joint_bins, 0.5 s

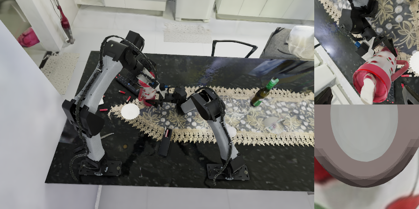R joints 32 145 75 72 -53 1, 397 96 70, 9 100 3, 100 -9 1, 77. L joints -26 104 120 -81 17 108, 340 90 287, 25 -44 -86, -61 62 -49, 93. Camera -176 44 892, 53 0 -85, 3 -100 2

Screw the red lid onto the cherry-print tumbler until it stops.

128 128 129 130 128 129 255 128 128 128 128 128 128 255
